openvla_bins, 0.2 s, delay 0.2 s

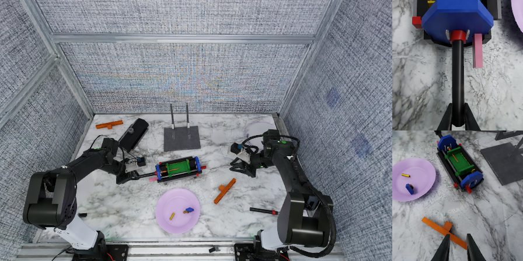R 152 147 816, -73 28 62, 24 -74 63, 22. L -273 212 909, 49 47 74, 23 74 -63, 14. Camera 887, 1 -65 -76

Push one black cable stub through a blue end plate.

128 128 128 128 128 128 59 127 128 128 126 128 128 74
